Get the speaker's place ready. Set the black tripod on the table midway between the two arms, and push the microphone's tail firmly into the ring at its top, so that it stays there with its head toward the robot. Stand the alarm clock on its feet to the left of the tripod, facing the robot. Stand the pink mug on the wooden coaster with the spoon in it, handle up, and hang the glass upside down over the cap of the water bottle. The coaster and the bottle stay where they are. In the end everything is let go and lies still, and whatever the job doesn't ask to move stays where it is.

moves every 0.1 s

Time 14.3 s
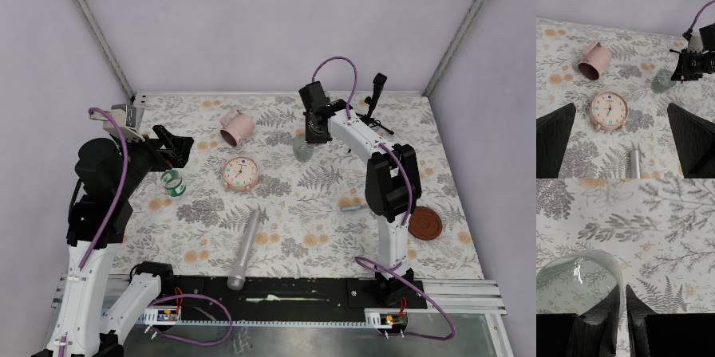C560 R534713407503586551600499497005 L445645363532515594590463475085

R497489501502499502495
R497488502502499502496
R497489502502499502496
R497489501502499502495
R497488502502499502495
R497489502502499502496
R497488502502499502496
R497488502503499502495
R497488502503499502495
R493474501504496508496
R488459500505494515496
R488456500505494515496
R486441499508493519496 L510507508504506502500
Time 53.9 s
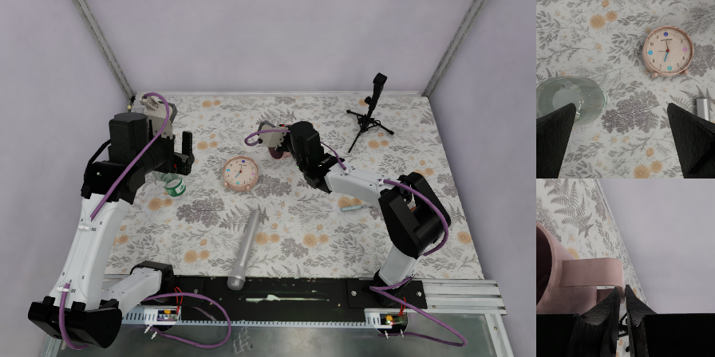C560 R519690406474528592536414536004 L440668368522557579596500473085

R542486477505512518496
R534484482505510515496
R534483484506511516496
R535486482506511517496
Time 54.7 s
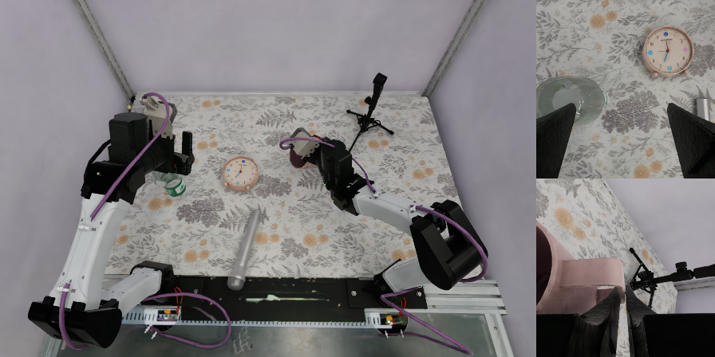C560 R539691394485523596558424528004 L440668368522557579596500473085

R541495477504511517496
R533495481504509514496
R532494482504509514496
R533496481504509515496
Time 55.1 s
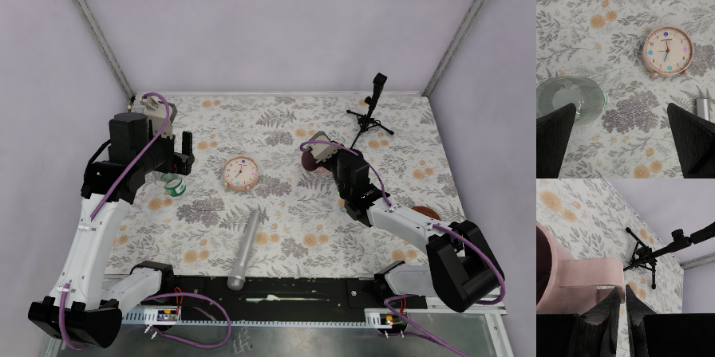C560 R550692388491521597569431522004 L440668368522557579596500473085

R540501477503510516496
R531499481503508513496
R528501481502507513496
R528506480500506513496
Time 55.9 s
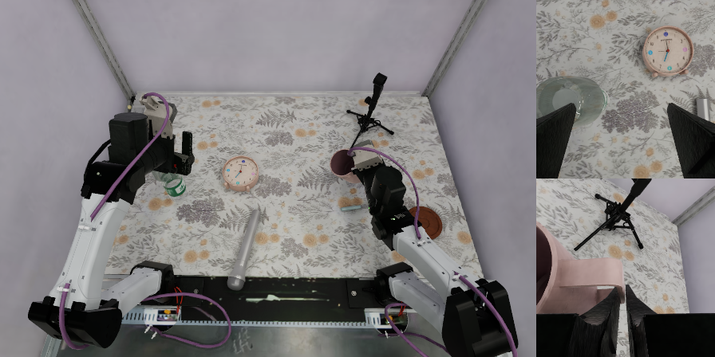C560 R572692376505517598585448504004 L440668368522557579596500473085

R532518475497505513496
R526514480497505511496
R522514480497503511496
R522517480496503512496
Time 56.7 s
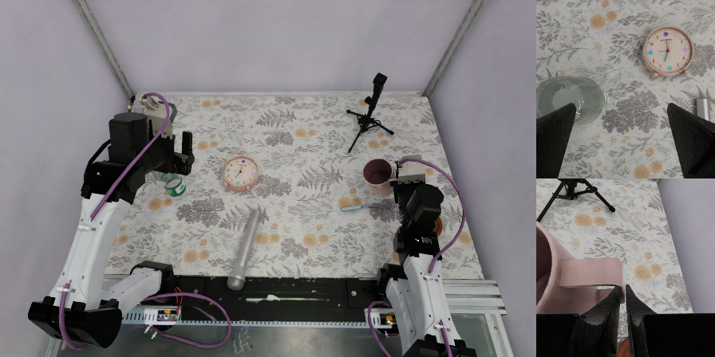C560 R594695364519519596593466488004 L440668368522557579596500473085

R525521478497502514496
R518518482497501512496
R512517484498498512496
R512517484498497513496
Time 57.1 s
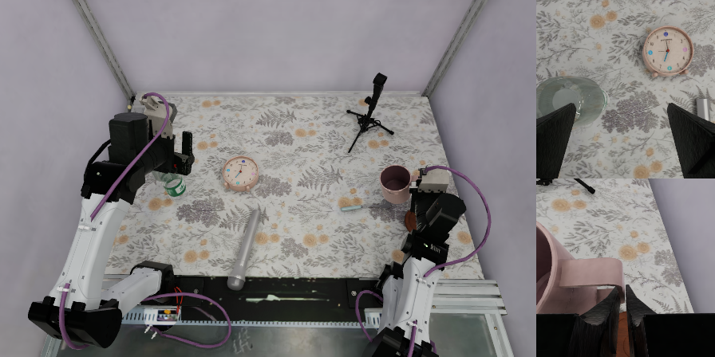C560 R605698357525522594595476480004 L440668368522557579596500473085

R522516480499501514496
R516514485499500512496
R512514488499498513496
R513512488500497513496
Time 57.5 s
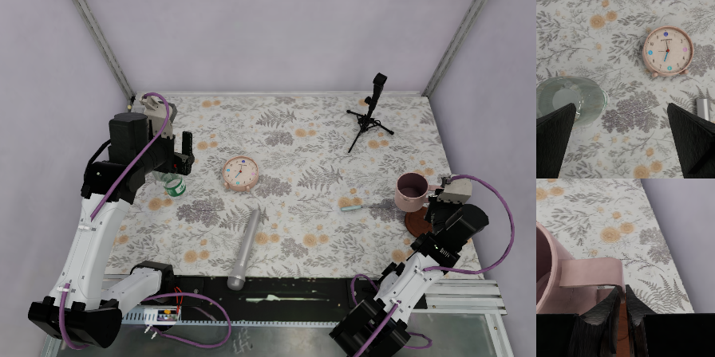C560 R614702350530527592595487473004 L440668368522557579596500473085

R523509483500500514496
R518502488501500510496
R516500491502498508496
R516501492503497507496
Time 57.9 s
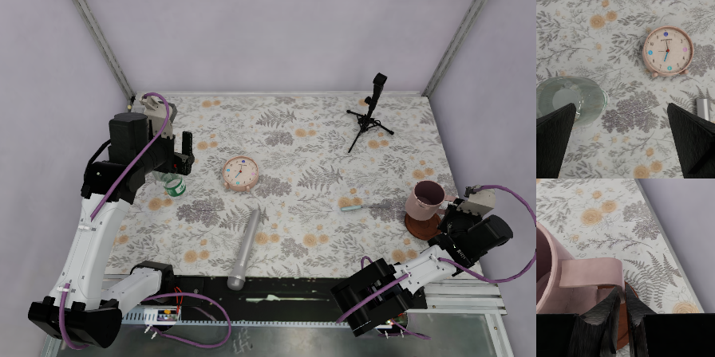C560 R623707344533533589594501465004 L440668368522557579596500473085

R519502490503498506496
R519504491502499504496
R512506497502497502496
R507504499503496499496
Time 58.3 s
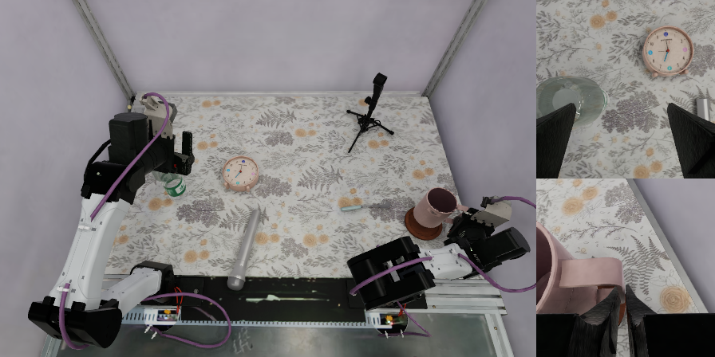C560 R629712339533537587591510461004 L440668368522557579596500473085

R506499501504496497496
R504500502503496497496
R500502504503495497496
R498504504502495497496
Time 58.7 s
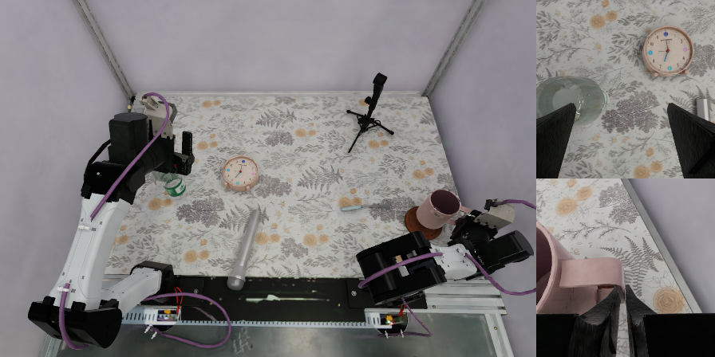C560 R632713339533536587591510461004 L440668368522557579596500473085

R497506504502496497496
R495507503502496498496
R493510502502496499496
R493511502502496500496
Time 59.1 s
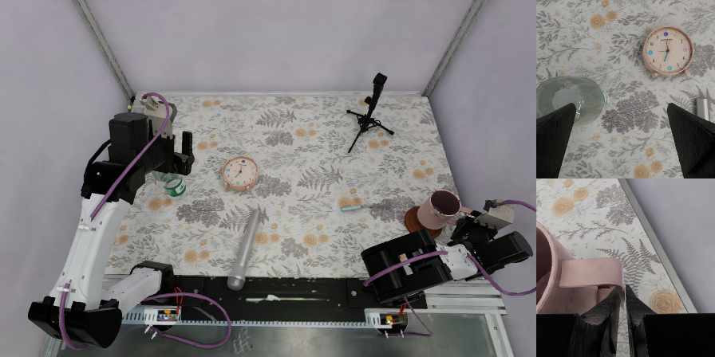C560 R632715339534535587592509461004 L440668368522557579596500473085

R493509502502496500496
R492506503502496500496
R492503503502496499496
R492503503502496500496
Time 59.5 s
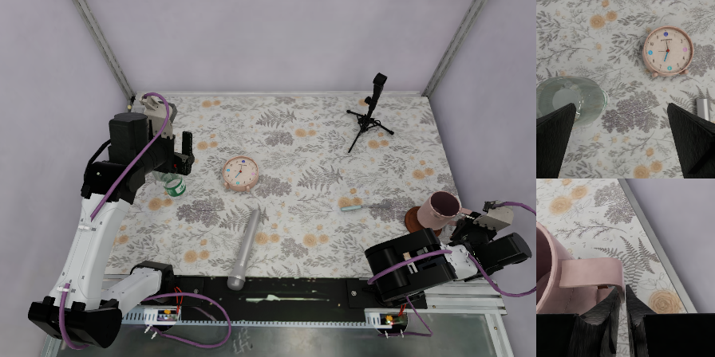C560 R633716339534535587592508461004 L440668368522557579596500473085

R491503502501496500496
R491504502501496501496
R491504502501497501496
R491504502501497501496
R490504502501497501496
R491504502501497501496
R491504502501497501496
R491504502501497501496
R491504502501497501496
R491504501501497501496
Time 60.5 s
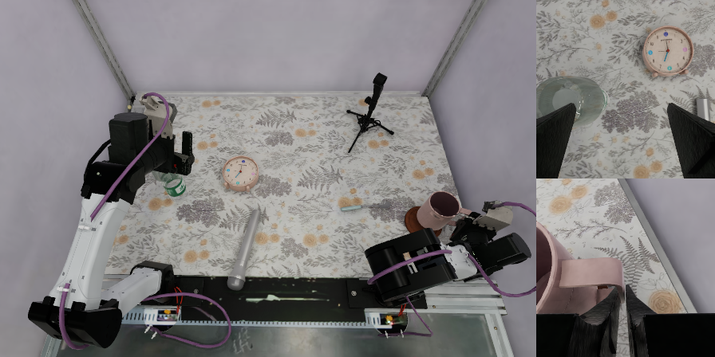C560 R632716339534535587592508461004 L440668368522557579596500473085

R492503501501497501496
R495500501
R496499502
R496499502
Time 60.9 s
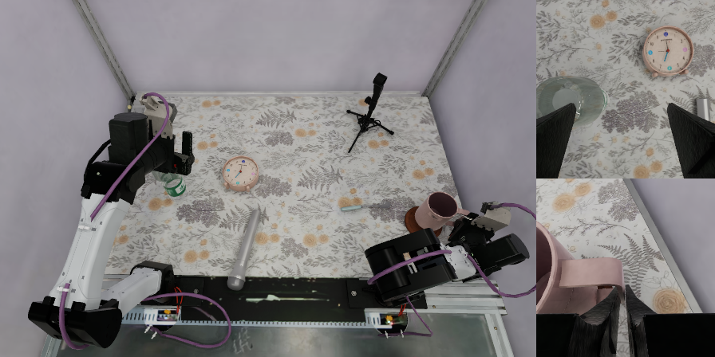C560 R632717339533535588592509462004 L440668368522557579596500473085

R496499501
R497499501
R497499501
R496500502
R497500501
R497499501
R497499501
R497499501
R497506501
R497511501
R496515502
R497514502
R499510502501498498496
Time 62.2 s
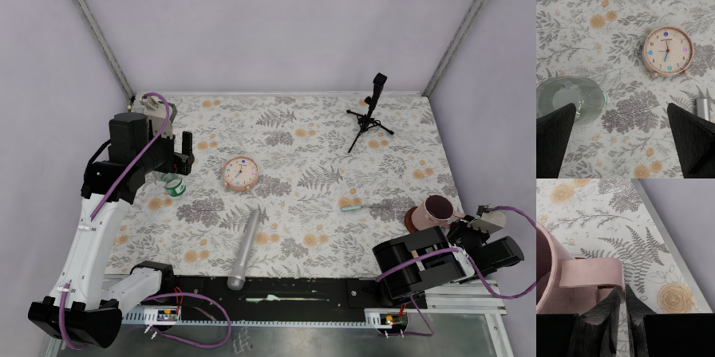C560 R631721339532536588592511462004 L440668368522557579596500473085

R500507502501499497496
R500505502501499497496
R499505501
R500505501
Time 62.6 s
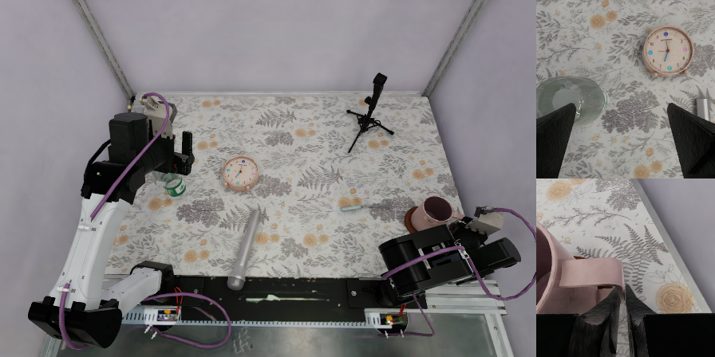C560 R631723339532535588592509462004 L440668368522557579596500473085

R499506501
R499505501
R499504500
R498504500
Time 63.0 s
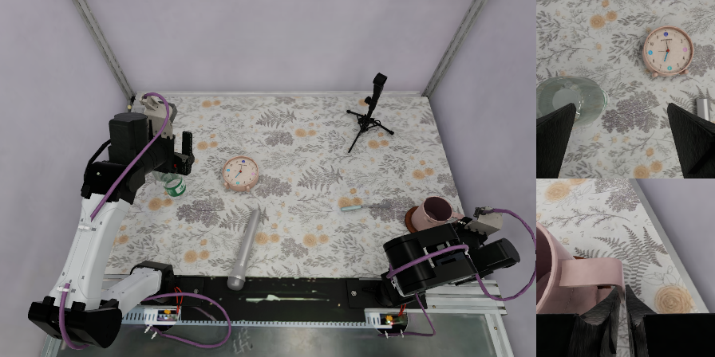C560 R631723339532533589593508463004 L440668368522557579596500473085

R498504500
R497504500
R497505499
R497505499
R497505499
R497505499
R497505500
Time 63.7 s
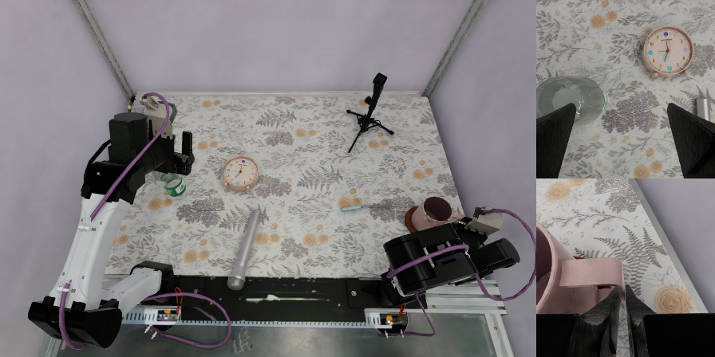C560 R631723339533533589593508463004 L440668368522557579596500473085

R497505499
R497505499
R497505499
R497505499
R497505499
R497505499
R497505499
R497505499
R497505499
R497505499
R497505499499500502521
R498505499499500502521
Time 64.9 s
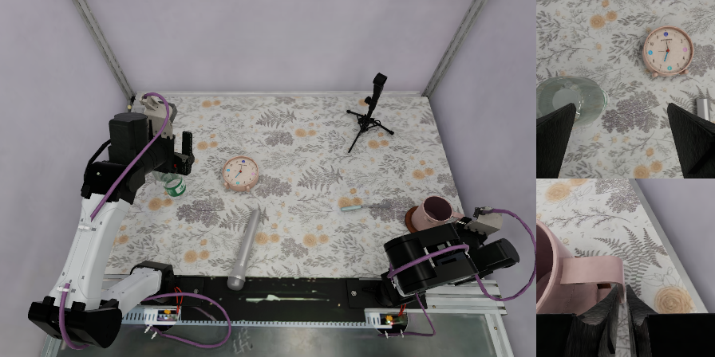C560 R631723339532533589593508463014 L440668368522557579596500473085

R498505499499500502519
R499503499
R496495490
R494487481500500499500
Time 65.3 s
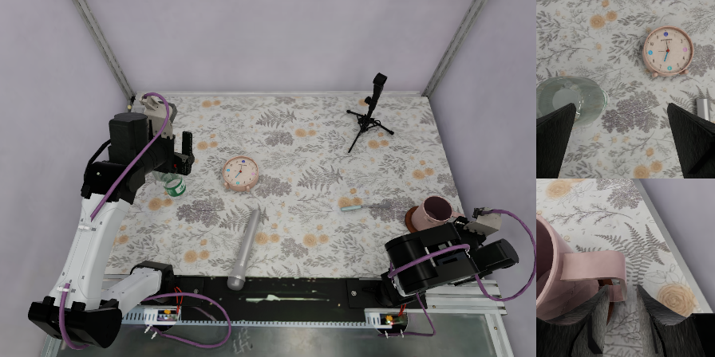C560 R631724338533534588592508463024 L440668368522557579596500473085

R490475475500498500500
R486467474500496500500
R480457477500492504505
R474452478500490507505
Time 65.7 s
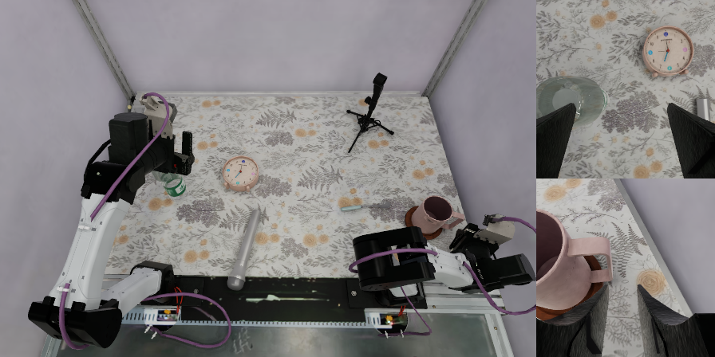C560 R632712329536532587592502461027 L440668368522557579596500473085

R468447482499488511500
R462444485499486513500
R456449491498484512500
R453452494498483511500
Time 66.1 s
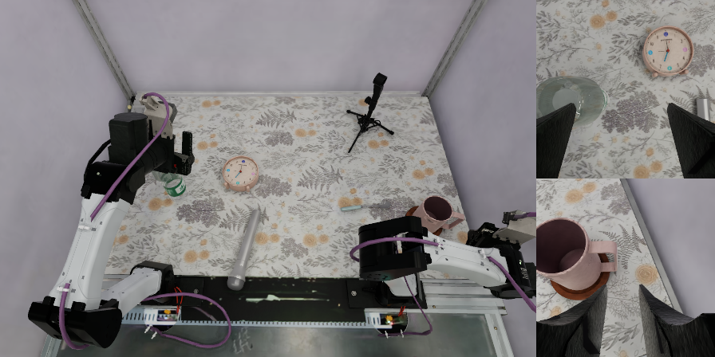C560 R629697323528538588595503468028 L440668368522557579596500473085

R449463501496481506500
R448474508494480502500
R448489513492479497500
R452498515489479493500
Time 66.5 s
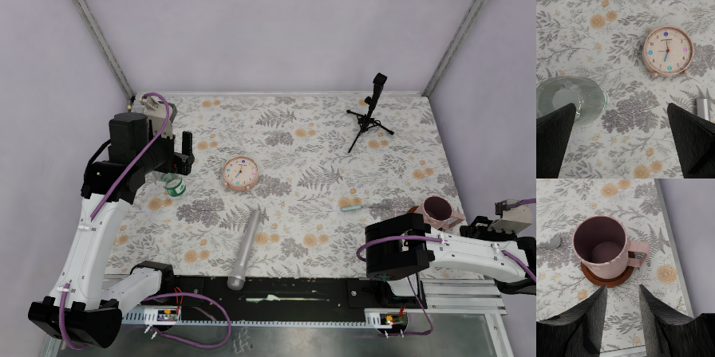C560 R619690324513543589599500485028 L440668368522557579596500473085

R456502514487480489500
R460506512486481488500
R462511510485483489500
R467513508485484490500
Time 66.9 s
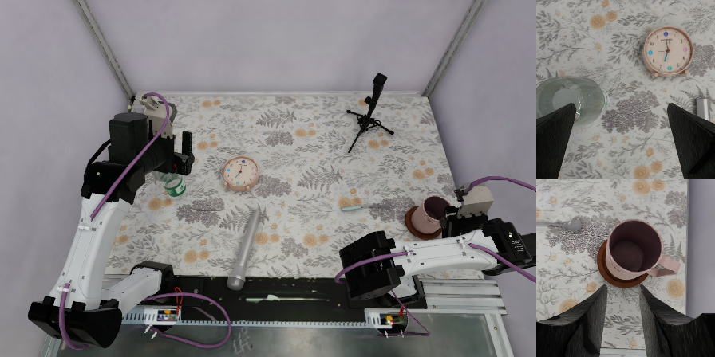C560 R607691330501552585598482510028 L440668368522557579596500473085

R471514508484486490500
R474513507484487489500
R475514507484488488500
R478513506485489487500
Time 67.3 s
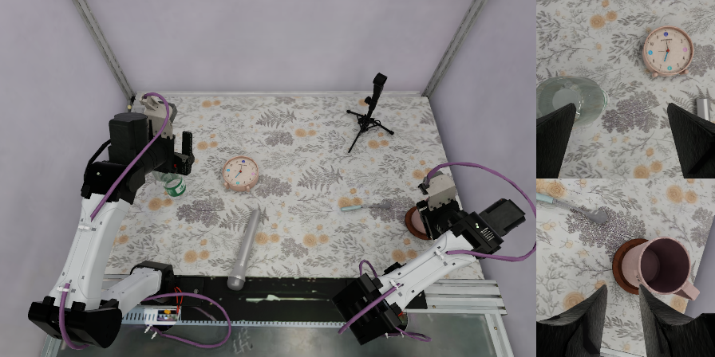C560 R596693335491563577589471534028 L440668368522557579596500473085

R481513506485491487500
R483512506485492486500
R485513506485493485500
R486512507485493483500
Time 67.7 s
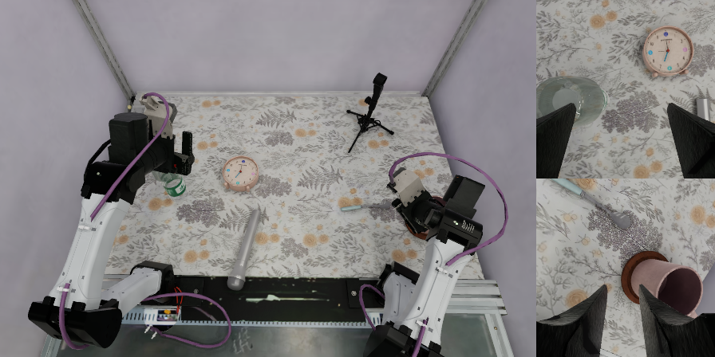C560 R586696338485574566575465556028 L440668368522557579596500473085

R488512507486494483500
R489512509486494482500
R490509510487494481500
R489505512489492481500
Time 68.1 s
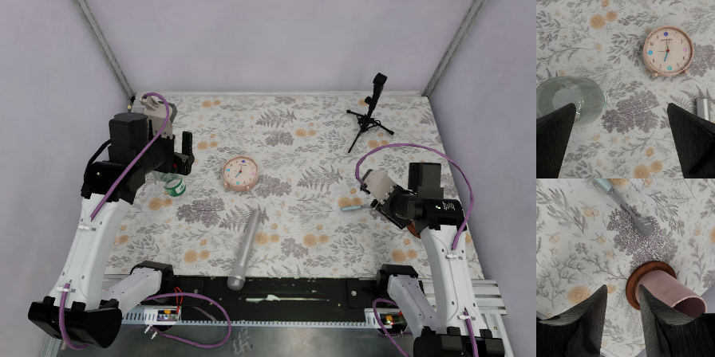C560 R578702340487586549559467574028 L440668368522557579596500473085

R489501514491491481500
R488496516493490481500
R486496516494489481500
R484496516494488482500
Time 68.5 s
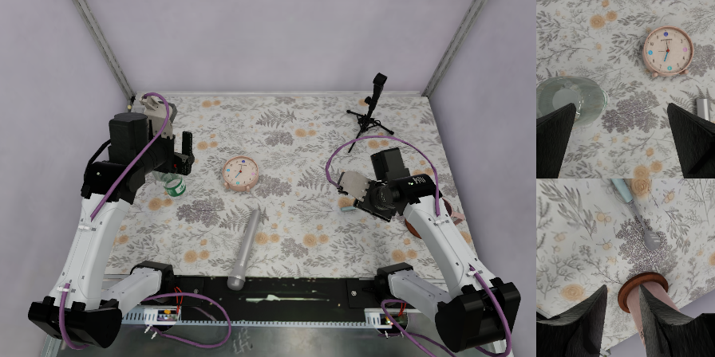C560 R571706344494594535540470587028 L440668368522557579596500473085

R484496515494488482500
R483497514493487482500
R483498513491486481500
R484498511490485481500
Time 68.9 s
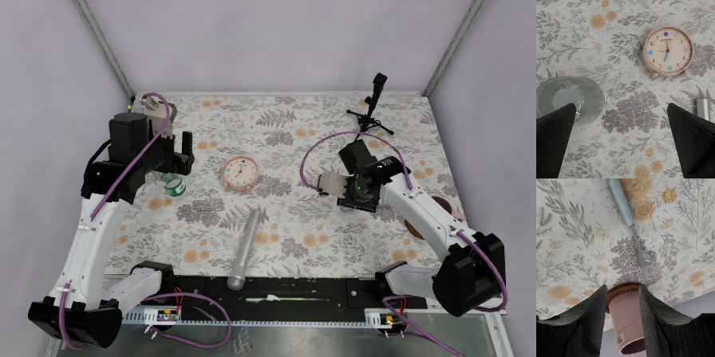C560 R563708350502597525521475594028 L440668368522557579596500473085

R484498510490484480500
R484497509490482480500
R486499508490482480500
R488499508489482480500
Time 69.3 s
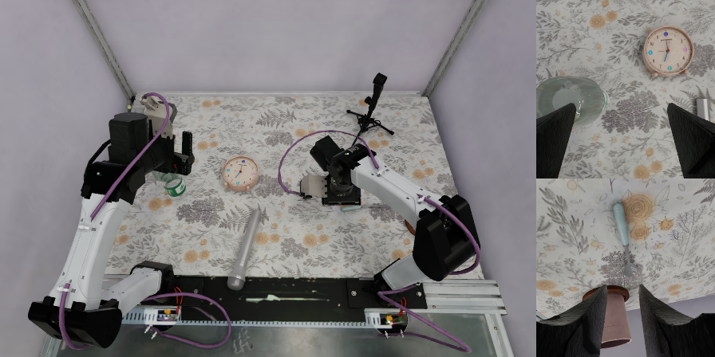C560 R556711354513598516502484599028 L440668368522557579596500473085

R495504506490485482500
R500508505491487483500
R507513503493491486500
R511513502495493489500
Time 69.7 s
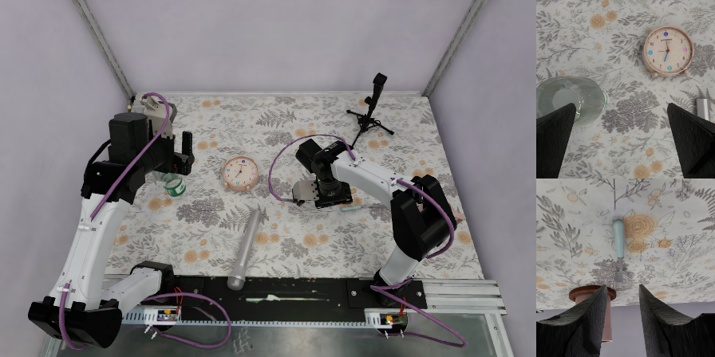C560 R553717356522597508490494599028 L440668368522557579596500473085

R511512503497495491500
R511507501498496493500
R512507500498498493500
R513507499498498493500
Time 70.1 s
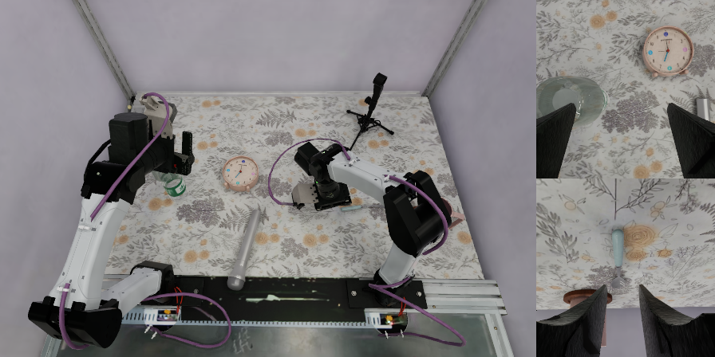C560 R554721357523597507487496599028 L440668368522557579596500473085

R513507499498499493500
R514507499498499493500
R514506499498499493500
R514505499498499493500
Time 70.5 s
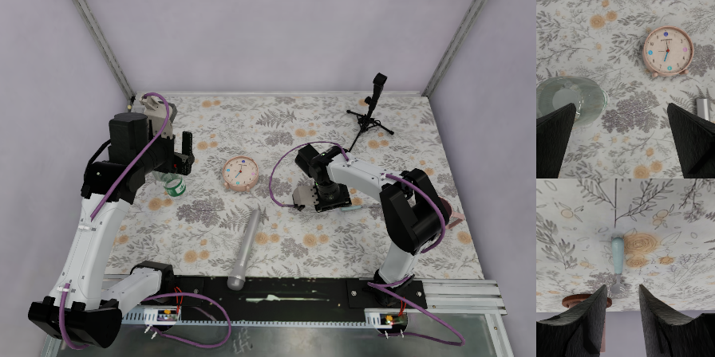C560 R554724357524597507487496599028 L440668368522557579596500473085

R514505499498499493500
R513503499498500493500
R513501498498499494500
R512499497498499494500
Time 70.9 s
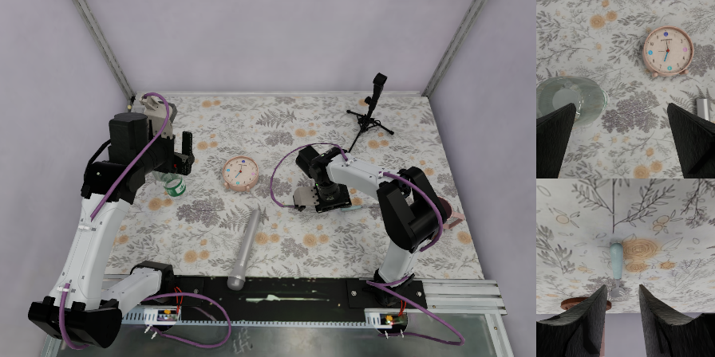C560 R555726358525597506487497599028 L440668368522557579596500473085

R512497497499499494500
R511496496499499494500
R511496496498499494500
R511495496498499494500
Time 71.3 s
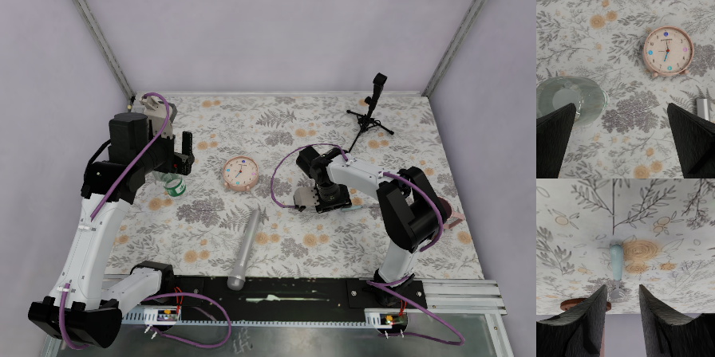C560 R555726358525597506487497599028 L440668368522557579596500473085

R511495496498499494500
R511495497499499494500
R511495497499499494500
R511495497499499494500
R511495496498499494500
R511495496498499494500
R510496497499500495500
R509496497499500495500
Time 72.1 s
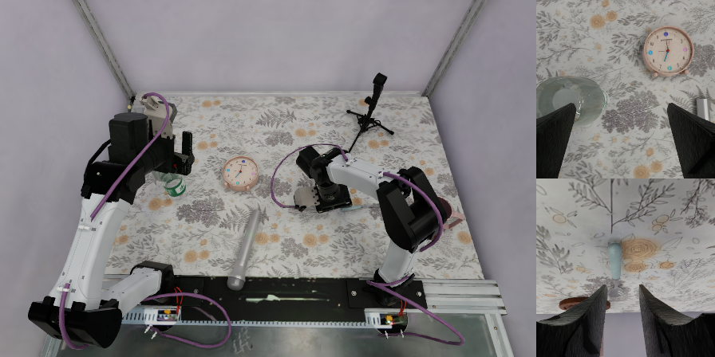C560 R556726358525596507487496599028 L440668368522557579596500473085

R509496497499500495500
R508496496498500495500
R508496496498500496500
R508496496498500496500
R508496496498500496500
R508497496498500496500
R508496496498500496500
R507497496498500496500
R507497496498499496500
R506497496498499496500
R506497496498499496500
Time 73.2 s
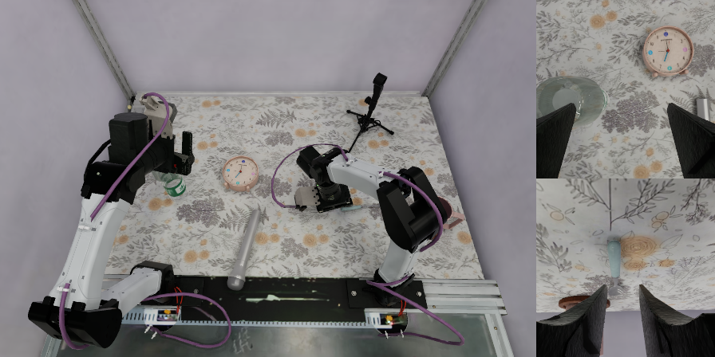C560 R556726358526596507487496599028 L440668368522557579596500473085

R506497496498500496500
R506497496498500496500
R506497496498500496500
R506497496498500496500
R506497496498500497500
R505498496498500497500
R503498498
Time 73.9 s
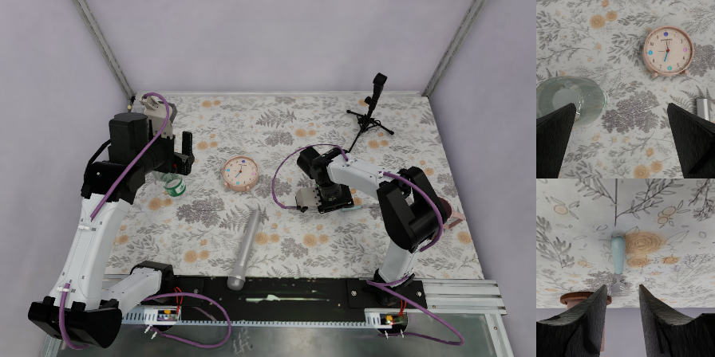C560 R557726357528596506487498599028 L440668368522557579596500473085

R502498499
R501499499
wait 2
R502508500500502499500
R504517500500505499500
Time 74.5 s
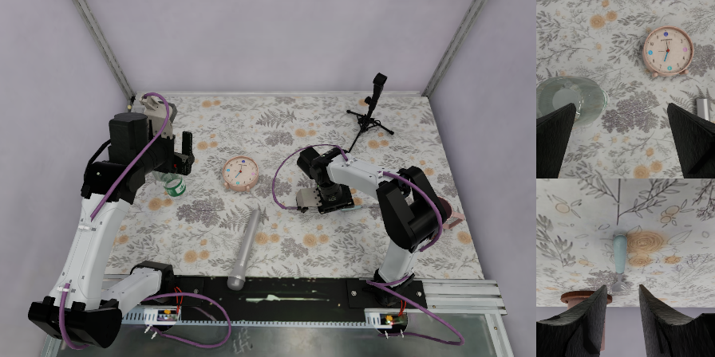C560 R558726357529596505487499599028 L440668368522557579596500473085

R505523500500506499500
R506526501501507500500
R504521503502505501500
R502517505503504501500
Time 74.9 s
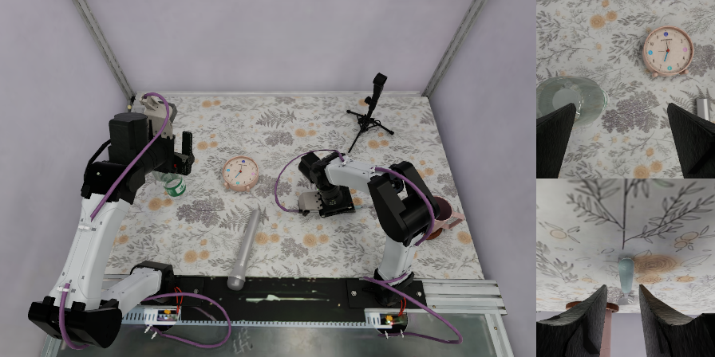C560 R560733356531595501491502600028 L440668368522557579596500473085

R500512505503502502500
R500510504503502501500
R500507502502502501500
R500505502
